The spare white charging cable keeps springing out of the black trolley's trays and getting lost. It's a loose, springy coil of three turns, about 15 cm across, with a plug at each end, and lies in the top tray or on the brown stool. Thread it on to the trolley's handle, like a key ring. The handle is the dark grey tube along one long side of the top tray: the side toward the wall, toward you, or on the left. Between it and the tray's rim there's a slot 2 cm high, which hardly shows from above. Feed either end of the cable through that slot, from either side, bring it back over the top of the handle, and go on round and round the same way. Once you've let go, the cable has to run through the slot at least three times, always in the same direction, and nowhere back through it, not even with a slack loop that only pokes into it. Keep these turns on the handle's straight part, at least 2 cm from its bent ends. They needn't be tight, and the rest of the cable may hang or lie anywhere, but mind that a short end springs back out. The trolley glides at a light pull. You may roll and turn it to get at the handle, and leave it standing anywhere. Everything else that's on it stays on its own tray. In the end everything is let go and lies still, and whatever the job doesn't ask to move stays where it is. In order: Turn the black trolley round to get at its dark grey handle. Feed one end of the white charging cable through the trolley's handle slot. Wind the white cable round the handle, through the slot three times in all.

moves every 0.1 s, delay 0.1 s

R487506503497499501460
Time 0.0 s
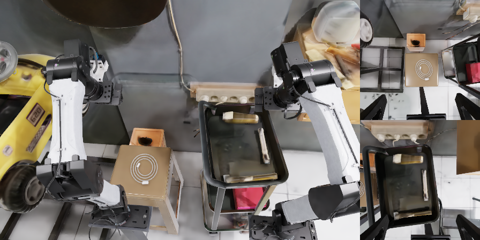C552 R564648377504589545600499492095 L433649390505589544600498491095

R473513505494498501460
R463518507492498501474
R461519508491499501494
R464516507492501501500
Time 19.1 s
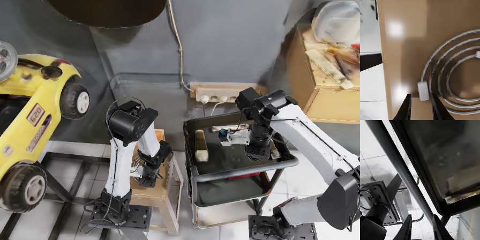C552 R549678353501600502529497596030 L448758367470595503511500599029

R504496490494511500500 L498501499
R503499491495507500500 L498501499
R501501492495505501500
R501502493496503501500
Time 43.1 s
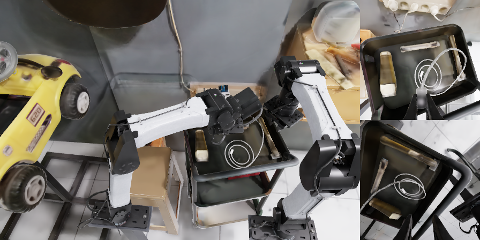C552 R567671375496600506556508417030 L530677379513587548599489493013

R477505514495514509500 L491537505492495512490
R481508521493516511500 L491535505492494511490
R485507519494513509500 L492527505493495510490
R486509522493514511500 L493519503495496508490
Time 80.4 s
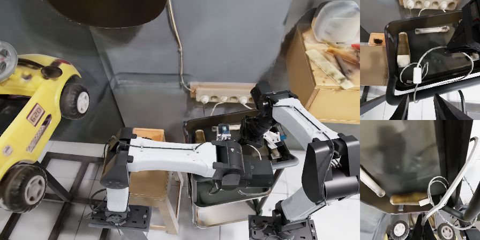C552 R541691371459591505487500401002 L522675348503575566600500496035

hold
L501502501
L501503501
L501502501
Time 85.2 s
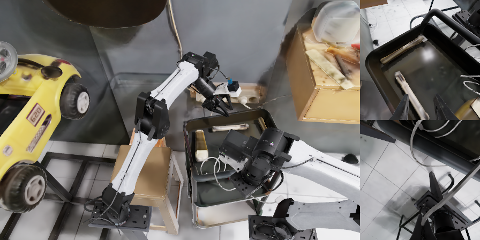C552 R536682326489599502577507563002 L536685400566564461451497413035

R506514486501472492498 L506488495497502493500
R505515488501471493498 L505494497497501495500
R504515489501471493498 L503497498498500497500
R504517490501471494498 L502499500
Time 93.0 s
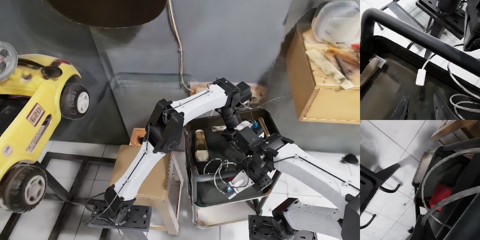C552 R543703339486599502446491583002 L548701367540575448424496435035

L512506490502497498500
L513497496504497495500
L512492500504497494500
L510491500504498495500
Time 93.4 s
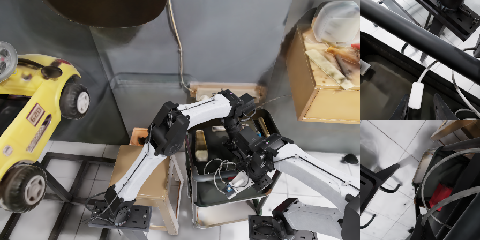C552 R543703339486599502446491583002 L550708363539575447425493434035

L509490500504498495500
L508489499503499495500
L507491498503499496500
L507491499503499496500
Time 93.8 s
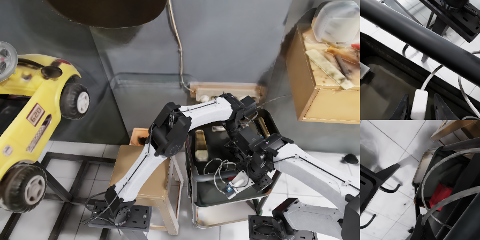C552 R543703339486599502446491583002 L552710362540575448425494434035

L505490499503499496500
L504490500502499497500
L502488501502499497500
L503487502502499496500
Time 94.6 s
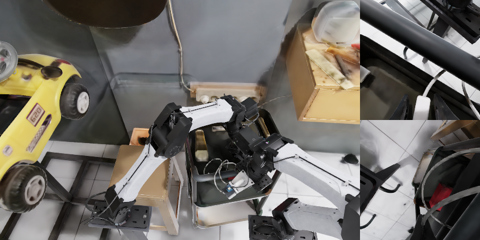C552 R543703339486599502446491583002 L553709361541575449425496433035

L502491502
L500497501
L499502500
L498504499
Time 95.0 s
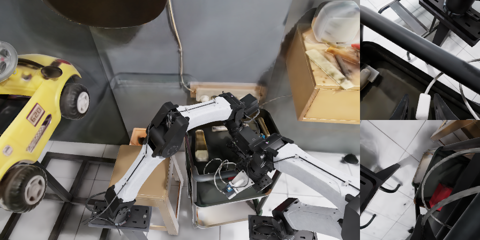C552 R543703339486599502446491583002 L553707362544575451426499433035

L499503500
L499502500
hold
hold
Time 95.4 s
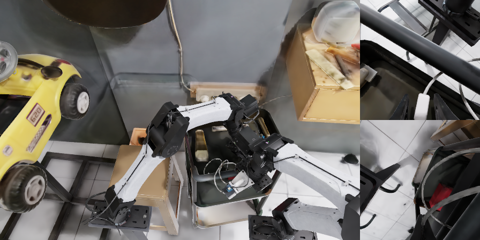C552 R543703339486599502446491583002 L553707362543575450426499433035

L500501500500500501465
L500501500500500501465
L500501501500500500486
L502501502501500499489
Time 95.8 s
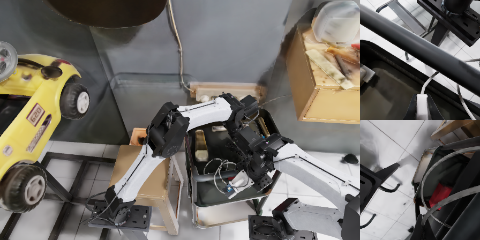C552 R543703339486599503446490583002 L553707361543575450426497433013

L502501501501500499489
L502501501501501500489
hold
L501501502
L502501502
L501502501
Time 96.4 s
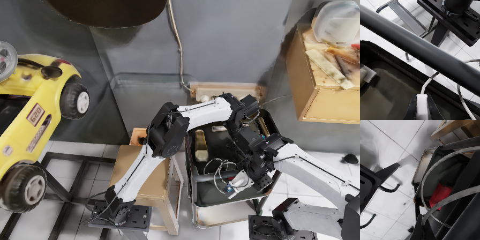C552 R543703339486599503446490583002 L553707361543575450426498433013

L501502501
L500504500
L500504500
L499505500
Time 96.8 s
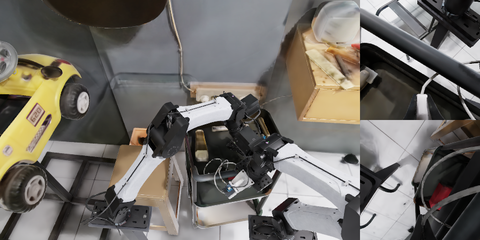C552 R543703339486599503446490583002 L553706361543576450425499434013

L499504500
L500503500
hold
hold
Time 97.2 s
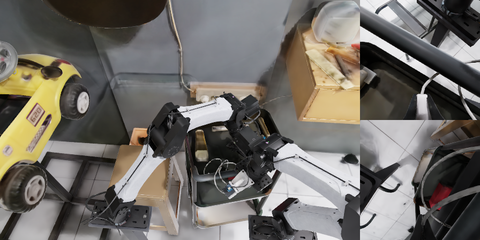C552 R543703339486599503446490583002 L553707361542576450425498434013

hold
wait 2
R500500496499500500515
R501500493499500500515
R504490490499500500512
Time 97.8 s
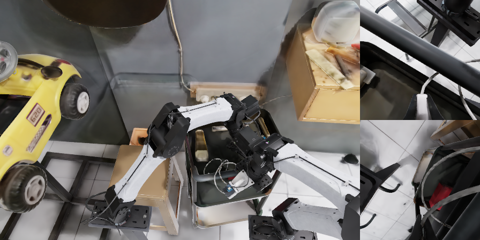C552 R543703338486599502446491584015 L554707361543576451425499434013

R506480491
R512469493499505497514 L496493506498494499490
R517463495498510496513 L492487513496489497490
R521465495497513494507 L490483518496485497490
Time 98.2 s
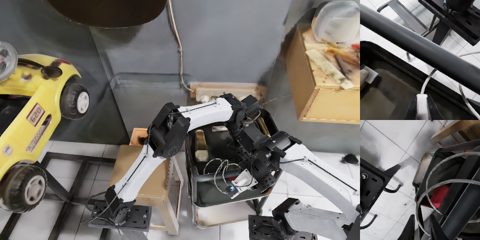C552 R544694337484599503448489585029 L553709362543576451427498432013

R527467495496518493500 L491464523497480494490
R529467495497522492500 L496449525499477492490
R530472497499525492500 L501439520501475491490
R529478499501525492500 L505435517502474491490
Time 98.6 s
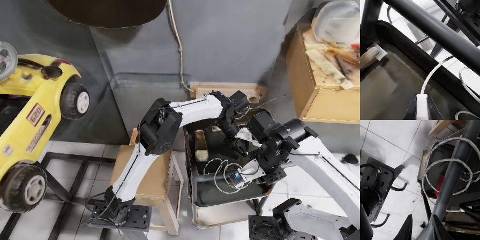C552 R549682337486599504466492594029 L549703369554574459442497418013

R524489499501518493500 L506450511502480493490
R522492501502518493500 L506452512502479493490
R521492504504520494500 L506453512501478494490
R517493506504517495500 L503460508501482495490
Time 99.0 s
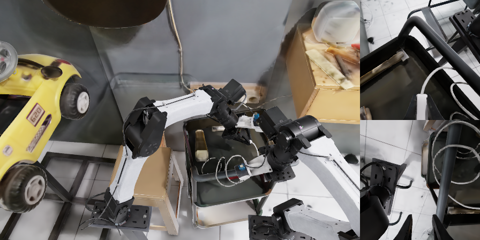C552 R555678336490599506484492598029 L550691372563572472460500408013

R518493508506518496500 L504450509502481492490
R518494508507520496500 L504446509502479491490
R516495508506517496500 L504454507502482492490
R516494509507518497500 L505448507502481491490
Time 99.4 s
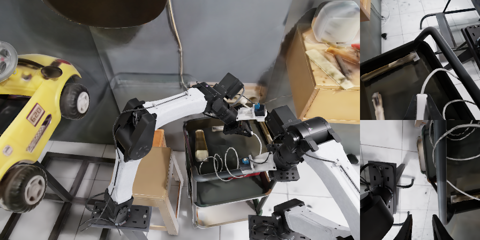C552 R558676336491599512501488599029 L551681375570570485477503403013

R518493510508520498500 L504445507502479490490
R516495510507517498500 L503452506502482491490
R516495511507517498500 L502445506502481490490
R516494511507518498500 L502441506502479490490
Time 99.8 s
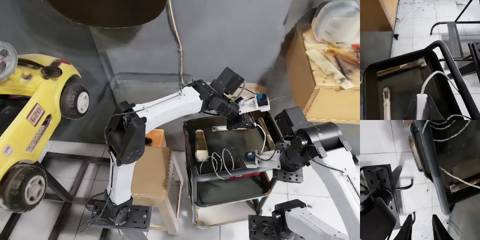C552 R562674336492598518517484597029 L552672377573568497493503400013

R515494511508516498500 L502445506502481490490
R515493511509517499500 L503435506503480488490
R516493512509518499500 L501427507504479487490
R516493513509517499500 L500429506504481487490
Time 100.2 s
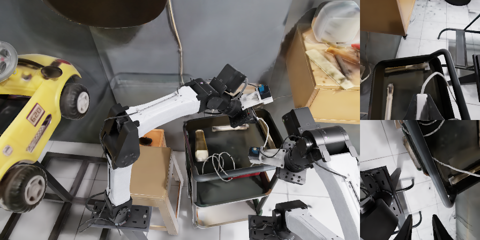C552 R565673336493597523534480592029 L554663378574567510510503401013

R511494513507529504500 L498428503503480487490
R508495513505541508500 L495428502502478488490
R506496512504544510500 L495433502502480488490
R505496512504551512500 L493430502502479487490
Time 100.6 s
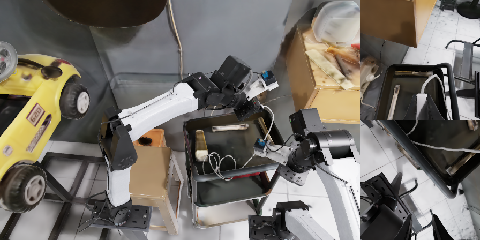C552 R567672337494597526561483578029 L555649378575562523527503404013

R505496512503556514500 L491432502502478487490
R504497512503553513500 L491436502502479488490
R504497512503555513500 L491435501502480487490
R504497512503558514500 L491440503500479487490
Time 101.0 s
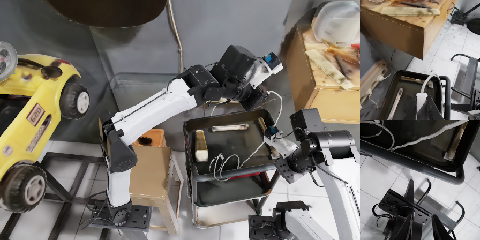C552 R567672337494596526592495539029 L555632377576554536542502409013

R505497512504553513500 L493452504500480489490
R505497512504555513500 L494456504499480489490
R505497512504558514500 L494458504499480489490
R505497512503553513500 L493459505499482489490
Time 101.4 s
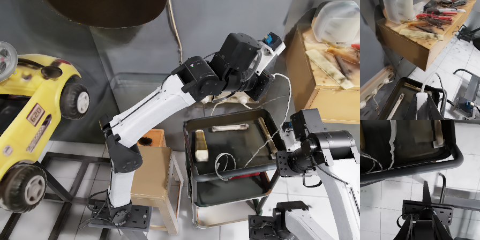C552 R568672336494596527599509487029 L556618377574546549556498417013

R501497518502541510500 L485484502497482493490
R498497523501530508500 L477512499495482498490
R496497528500523506500 L473532496493482502490
R497497527501517504500 L477512497496485497490
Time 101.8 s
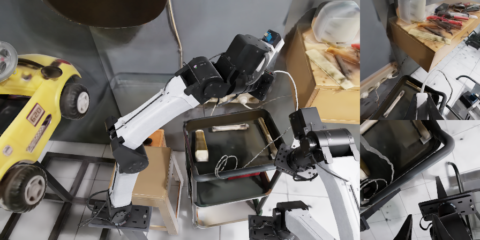C552 R566672338493597525587518454029 L552626376564554555567497426013

R496497527501515503500 L477498498499485492490
R495496527501515504500 L475496498500484491490
R494496529500515504500 L472507496499482493490
R496497527501513503500 L478501497500485493490
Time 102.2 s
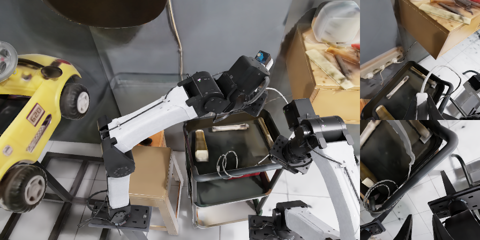C552 R564671343490597521579521442029 L547635374555559560575497434013

R496498526500512503500 L479505498500484493490
R495497526500513503500 L478509498500483493490
R494497528499514503500 L474515496499481494490
R496498525501512502500 L478506497500484494490
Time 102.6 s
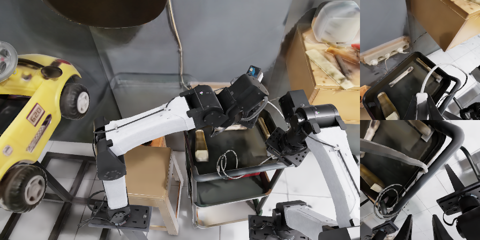C552 R561671348486598517570522432029 L542646371545563564583498444013

R496499525500512502500 L479507497500483494490
R495500525499513502500 L477512496500483495490
R493497527498514503500 L473521492499482497490
R495499524499511501500 L477513495500485497490
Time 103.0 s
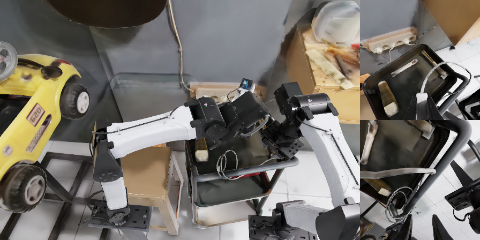C552 R559671352483598512561520423029 L538655369536565567589497455013

R495500524498512501500 L477513494500484497490
R494500524498513502500 L477515494499482497490
R493499526497515502500 L475525491498482499490
R492501527495516502500 L475531489497481501490
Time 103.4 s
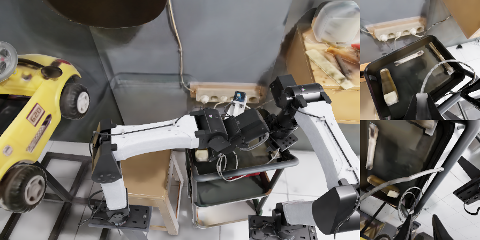C552 R556671358480598508550518415029 L534662365527568568594496466013

R492501527494516502500 L476536489497481503490
R492502526494516502500 L477538489497481504490
R493502523494515502500 L477538489498481504490
R494502521495514501500 L477533491499482504490
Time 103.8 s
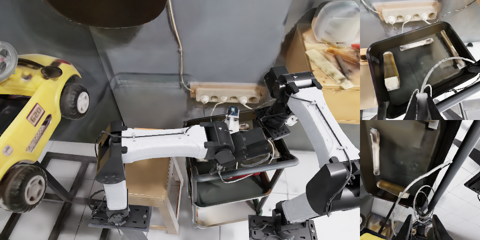C552 R553670364476597505536513408029 L530675360514574566598498481013

R495502518495512501500 L479526493501484503490
R496503515495510500500 L480520495502486503490
R497504512495508499500 L482515497502489503490
R500504509497506498500 L485509500503492503490
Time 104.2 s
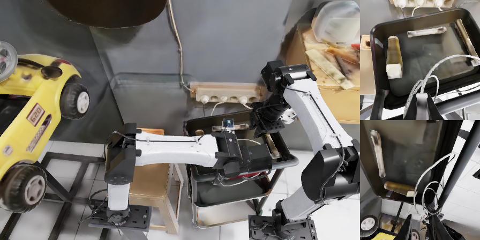C552 R550670369472596502525510404029 L527683357505576564600499493013

R499504510497506498500 L487503502504494503490
R499504511496506498500 L488500502504496503490
R498504513496507498500 L489498502504497503490
R498506513495507498500 L489497502504498503490
